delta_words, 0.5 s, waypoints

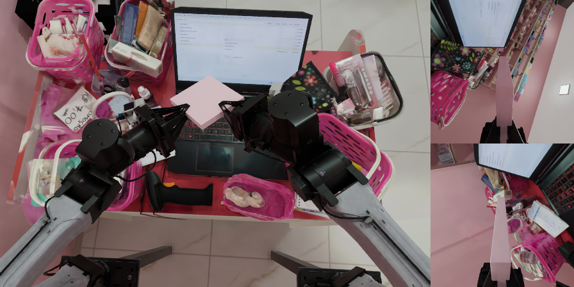R 4 564 238, -66 44 61, 17 88 -45, 8. L -79 580 239, 74 19 64, -16 -88 45, 8. Camera 860, -3 96 28, 100 3 0

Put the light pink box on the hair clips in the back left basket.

R right 1 tipaway 0 open 24 L right 0 tipaway 0 close 6
